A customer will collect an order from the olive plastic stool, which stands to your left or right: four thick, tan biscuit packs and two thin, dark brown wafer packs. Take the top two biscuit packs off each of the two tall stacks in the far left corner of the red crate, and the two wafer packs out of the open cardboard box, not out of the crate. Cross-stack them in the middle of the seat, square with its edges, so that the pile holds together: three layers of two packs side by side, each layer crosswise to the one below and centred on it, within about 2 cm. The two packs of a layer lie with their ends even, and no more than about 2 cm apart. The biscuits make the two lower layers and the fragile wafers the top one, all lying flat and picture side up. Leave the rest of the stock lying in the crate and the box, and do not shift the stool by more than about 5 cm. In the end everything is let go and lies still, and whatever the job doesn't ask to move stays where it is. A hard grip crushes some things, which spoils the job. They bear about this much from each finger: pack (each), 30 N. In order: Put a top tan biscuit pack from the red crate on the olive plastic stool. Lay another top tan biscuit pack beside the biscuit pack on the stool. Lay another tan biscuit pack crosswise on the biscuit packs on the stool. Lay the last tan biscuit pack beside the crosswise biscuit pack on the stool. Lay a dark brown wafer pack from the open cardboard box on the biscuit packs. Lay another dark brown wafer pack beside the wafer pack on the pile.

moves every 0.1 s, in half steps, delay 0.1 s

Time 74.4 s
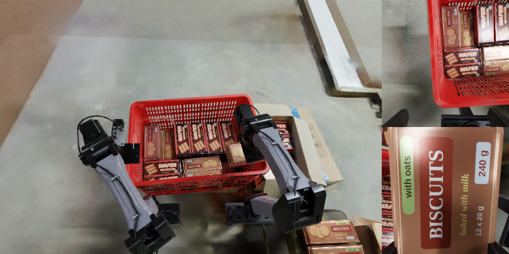C562 R564695325525596508514504401072 L441680318499593537600500503091

R580482417490522487500 L505522511
R576484416488518487500 L501520524503496508500
R578488414488520487500 L503520538505494511500
R589488404488524487500 L506526546505494511500
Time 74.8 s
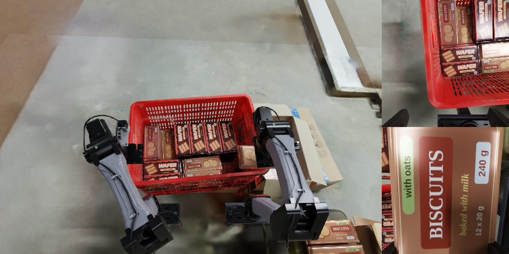C562 R576694318527596504498504400072 L444684320500594534600499501091

R570488415489518489500 L499518538505492511500
R564490415487514490500 L498518547505490511500
R566494413487516492500 L501524556505488511500
R575494406487522492500 L508532565503490512500
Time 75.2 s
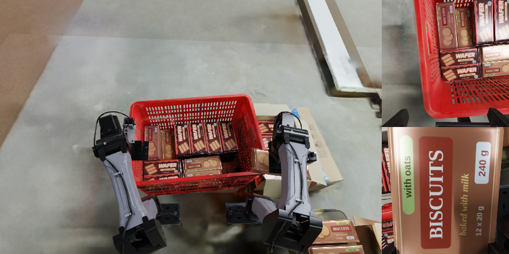C562 R587693310527596499483503401072 L447687325498594534600502500091

R557492422489514491500 L501526552505488511500
R552492429491512493500 L499524557507488511500
R554496431491514493500 L500526561507488511500
R567496421493524493500 L507532570506490513500
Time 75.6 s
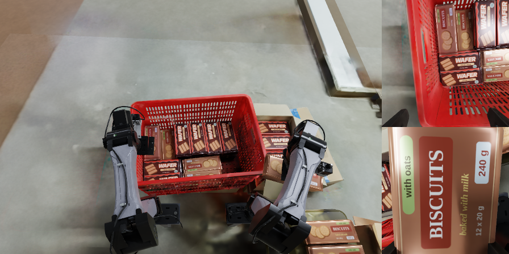C562 R598693301527596492469501405072 L450692331495594532600505502091

R547496440493514493500 L503526556505490511500
R547498444493512495500 L501524558507488511500
R551500443493514495500 L502526560507488511500
R566500433495524495500 L507534570508490513500
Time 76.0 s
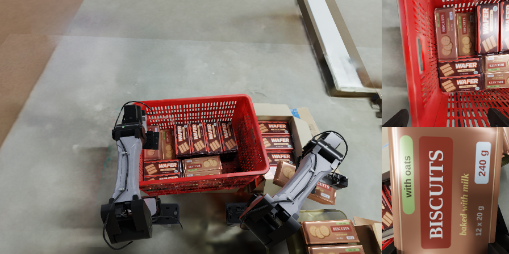C562 R606693293525596487456500410072 L452697338491595531600508503091

R548496450495516495500 L503526556507492511500
R549494456497514492500 L501524558509490511500
R556490453497518492500 L502530560509490511500
R569488443499526492500 L507538568507492511500
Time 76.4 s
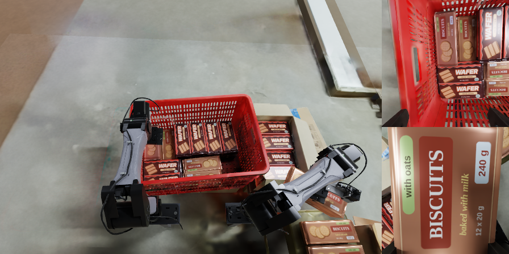C562 R614696285522596483445497416072 L454702345488595529599511505091

R577488436497530490500 L505544574510492513500
R577488438498530488500 L504542576510492513500
R571488441497528488500 L502538576512492513500
R571488437497530488500 L499542575512492513500
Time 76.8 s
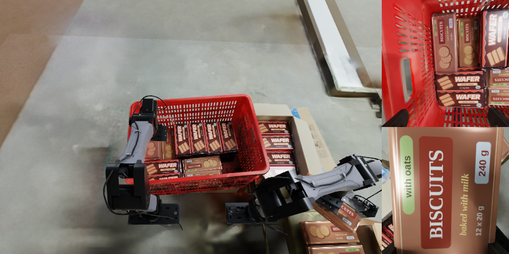C562 R626698276517596479430497428072 L456711352484595526599515505091

R570490435497532488500 L498540579516492512500
R565490437495532491500 L498534579516494512500
R562492436495534491500 L494540577517494510500
R562492432495538491500 L492546578517494510500
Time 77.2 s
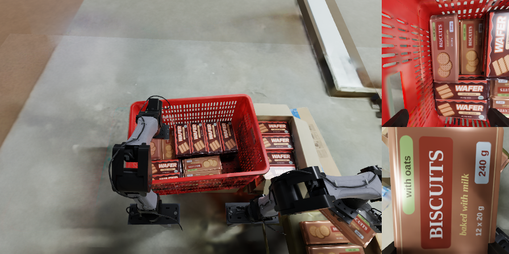C562 R637700268514596477421497439072 L457721358481595525598518507091

R552490435493538489500 L491542570515494510500
R552494431493542491500 L484552565513496510500
R550498429491544491500 L480556563515496510500
R540496432491540493500 L479546557515496508500
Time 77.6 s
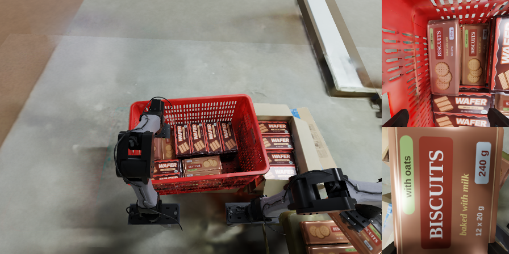C562 R646704261510596475411498455072 L456731364479595525598519507091

R533500429489542493500 L474554550515498508500
R529502430487546494500 L465562543513498508500
R524498434487540494500 L464558535511498509500
R514506434485542496500 L466568520507498507500
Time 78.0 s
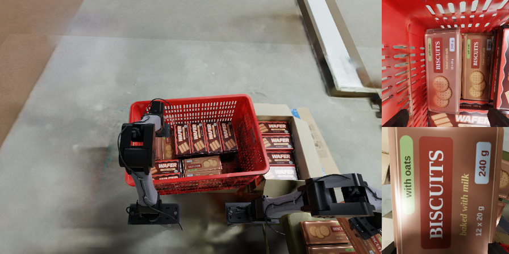C562 R654709253506596474404499472072 L453740369478594527598520510091

R504506439485542496500 L470564514507500507500
R503506441485540496500 L470562514507500507500
R500496450485532496500 L475546511507502507500
R495498458485522496500 L481536512507502507500
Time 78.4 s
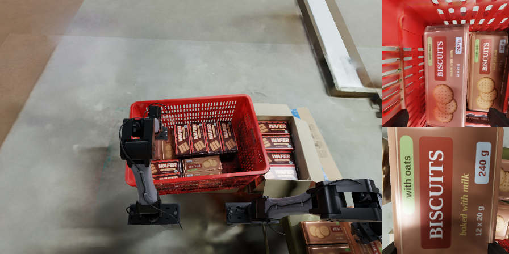C562 R655714248501596473401498488072 L450749369478594527597520511091

R494498467485516496500 L485528510507502507500
R492502469486512498500 L485528508505502505500
R486510470488510502500 L484530502503500506500
R478514472488508503500 L484528500
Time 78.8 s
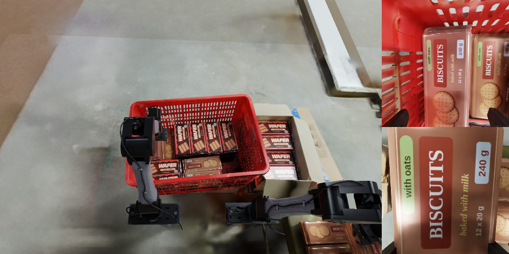C562 R658715248504596472400502492072 L449752371477593529597520510091

R476514473489508505500 L486526500
R476510473488508503500 L486526500
R478510472488508503500 L486526500
R476508473488508503500 L488524498
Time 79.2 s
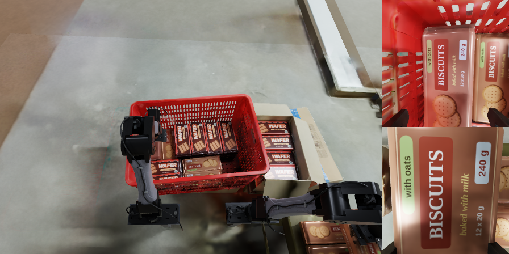C562 R657719247504596472400502493072 L448754371477593530597521511091

R476502473489508505500 L490520497
R478496472489508505500 L490516497
R476492473489508505500 L490514499
R477490475488508503500 L492514497
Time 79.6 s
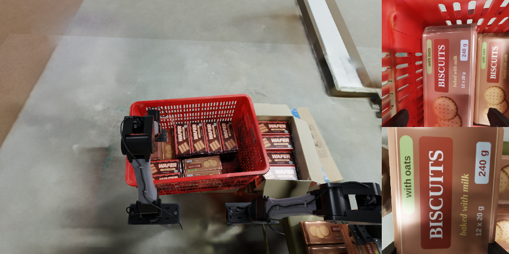C562 R657721247503596472400501493072 L448754371477593530597521511091

R479488474488506503500 L492514497
R479490476488506503500 L492512497
R486488484490504503500 L492506499
R489486491494502501500 L492500501
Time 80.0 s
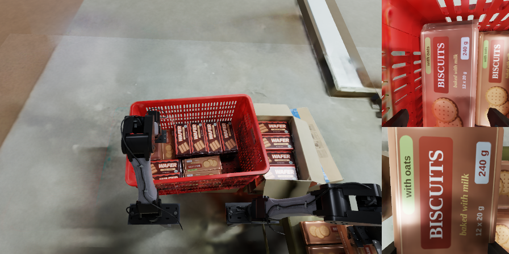C562 R655721244500595468400499496072 L448756370477593530597521510091

R492488497 L496498501
R494488501
R496488502
R498486502
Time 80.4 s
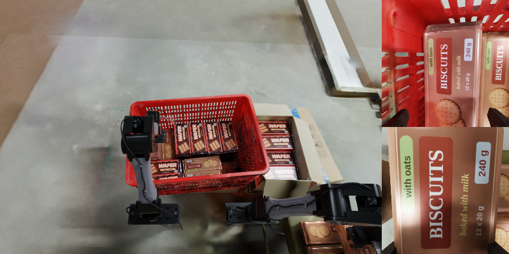C562 R655721244500594467400498496072 L447756371475592530597523510091

R498488502
R498492502
hold
hold
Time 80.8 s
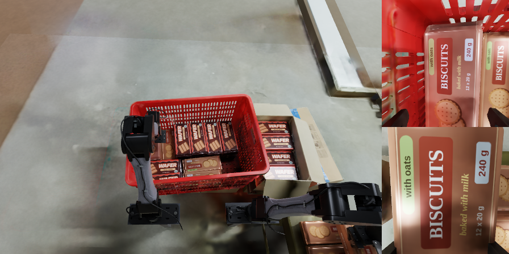C562 R654719244500594467400499496072 L447756370475592530597523511091

hold
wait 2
L496524499
L492548499
L494558497
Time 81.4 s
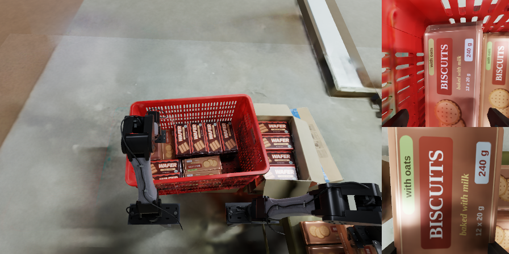C562 R654719244500594467400499496072 L447758371475592530597523510091

L494556497
L497540506
L496534515508502499500
R502512500500496500500 L496534515506500499500
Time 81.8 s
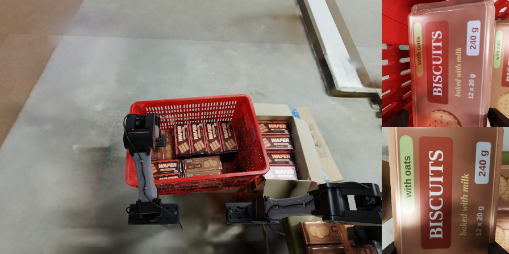C562 R654719244500594467400499496072 L446767369475593528597523510091

R502522500500494502500 L496534513
R502530500500494502500 L497528510
R506538499 L498520514506500499500
R510538499 L503510520509500489495
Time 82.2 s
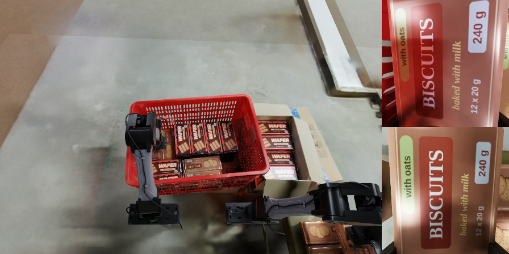C562 R653721244499594467400498496072 L446772368475593528597523510091

R510540499 L506504519509500479495
R510536499500496498500 L512502519508502469493
R510536499500500498500 L520502516507502463500
R510530499 L522500515506504469500
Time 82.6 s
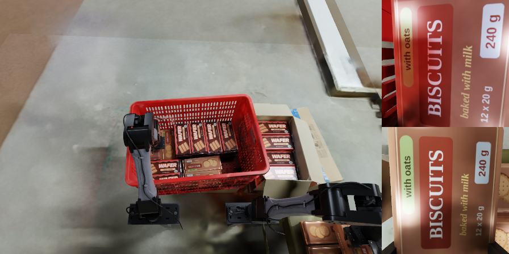C562 R653723244501594467400499496072 L445773368482594529598515512083

R510528499 L520498516505504479500
R508526499 L516496516506504485500
R506528499 L514496514506502487500
R506528499 L514496514504502487500
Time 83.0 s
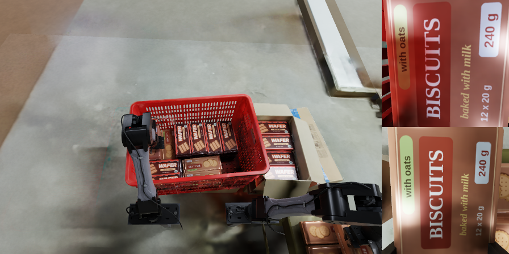C562 R654723244501594467400500496072 L446773368486594530599511512083

R506528499 L514496514504502487500
R504526499500498502521 L512496515505502489495
R502520500501498504521 L510496513505502493495
R498512500500498502513 L510496513503502496492
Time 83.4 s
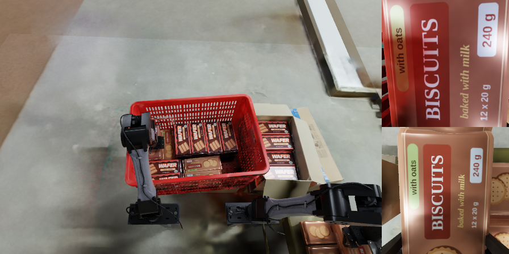C562 R655725244502594466400501496091 L447773368490595530599507512079

R496510501 L508496513504502498492
R494508501 L505496511504502498495
R496506501 L499498508502500502495
R496488501 L495484505502500504506
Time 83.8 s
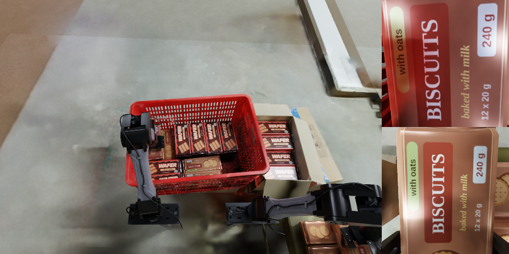C562 R655726244502594466400501496092 L448773369493595531599504511077

R496472501 L495472505
R496456501 L494460503
R498440500 L494448503
R500420500 L496436501
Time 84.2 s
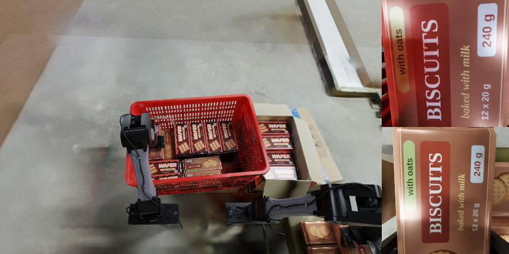C562 R655725244501594467400499496092 L448773369493595531599504511077

R498404500 L500428500
R488392514500484500500 L503428492
R479384527500468500500 L507434479
R466382549500456498500 L514432468
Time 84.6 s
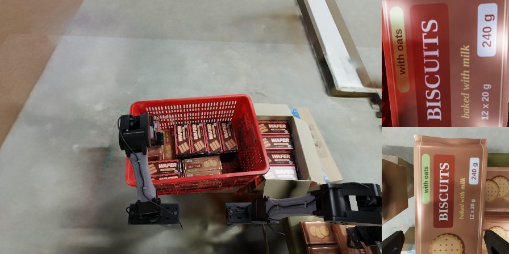C562 R655716244501594467400498492092 L448764371493594534599504511077

R460386568500448498500 L518424465
R454406582500448498500 L518412467
R444428586501450504500 L516406470499500504500
R448448571503460506500 L512418470497502504500
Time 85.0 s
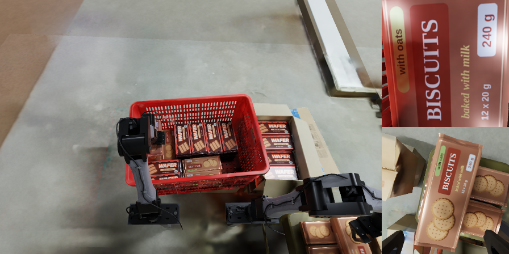C562 R651702255512593467406501467092 L451754368494594534600504509077

R450454569502462504500 L523428473494508503500
R447454573502464502500 L533436474492516503500
R445454575504464501500 L540440479494520503500
R447450577504464499500 L549438490498526502500
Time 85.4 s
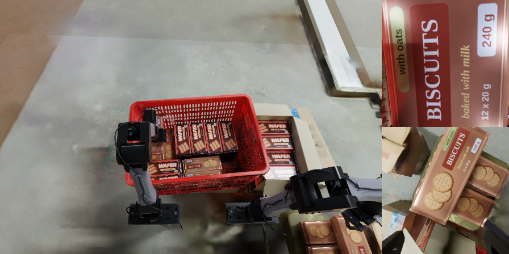C562 R646698266517593468414498449092 L456746366496595532600503504077

R445454577504464499500 L555436501502528502500
R443460576504466501500 L556438509502528502500
R441462578504466501500 L560442511504528501500
R441462578504466501500 L564444508504528501500
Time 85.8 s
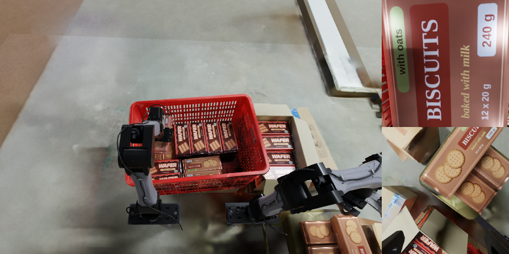C562 R641693278523593472425499434092 L465741367501595531600502490077

R441464576504466501500 L563448504504528503500
R439466574504466501500 L567450506504528501500
R439468572504468501500 L568450510504528501500
R438468570504470501500 L566452512504528501500
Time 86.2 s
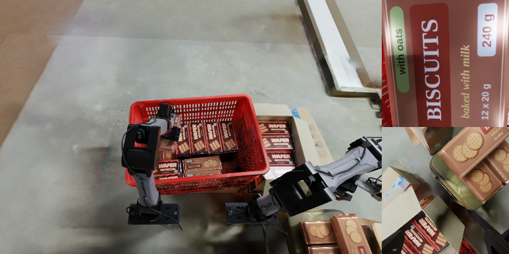C562 R634690292528593477439498421092 L476738367505595530597502477077

R438468570504470501500 L568458510504528501500
R441468572506470499500 L569466505504528501500
R444464570508472497500 L567476502500528502500
R446460569508472497500 L569482501500528502500
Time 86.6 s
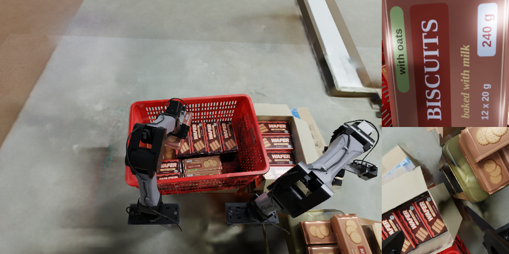C562 R627690305529594481457495410092 L487734370510594532593502463077

R448458571509474495500 L569490503498528502500
R452458569509474495500 L566496500496526502500
R454462570508474497500 L568502499496528502500
R454468570508472499500 L570502499496528502500
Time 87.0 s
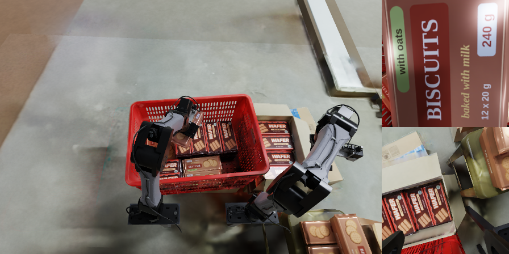C562 R620688317533594488474497403092 L499733371515594530587502452077

R458472566506474499500 L566502500498528502500
R456482568504472501500 L569504501498530502500
R457484572504470501500 L571508501498530502500
R462482565504472501500 L564508500498528502500
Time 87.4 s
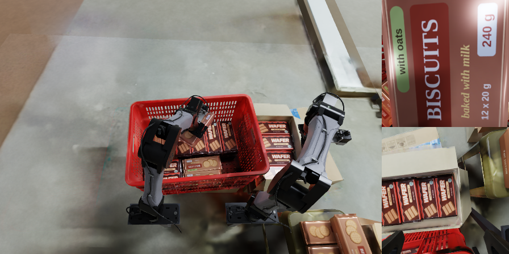C562 R613687328535593495490498400092 L510735373519594528580501440077

R460484570504468499500 L568514499498530502500
R461486575506464499500 L570516499496532502500
R466486567506468501500 L559516501498528502500
R467490573508464501500 L560526498498530502500
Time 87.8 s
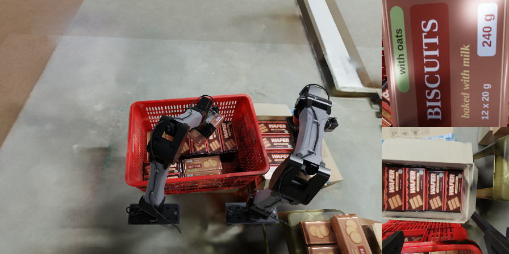C562 R607688338535594498508495400092 L521738374523594524571501429077

R468492579510460501500 L562534496498534502500
R471490570510464501500 L550528500498528500500
R472494568512466502500 L540536495498526500500
R475494560512468502500 L526536495498522500500
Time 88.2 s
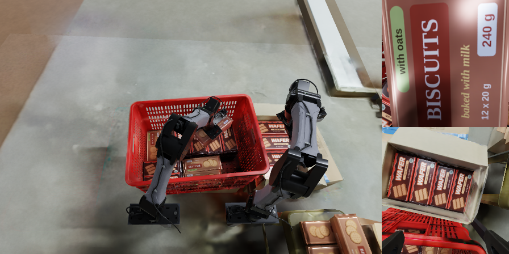C562 R604690345536593502524493403092 L529745374526595520561500421077

R475496558512468502500 L522538501500520500500
R477498553513472504500 L523532503502518500500
R479504543511474505500 L521524505504514498500
R480508535511476507500 L521514507505512495500
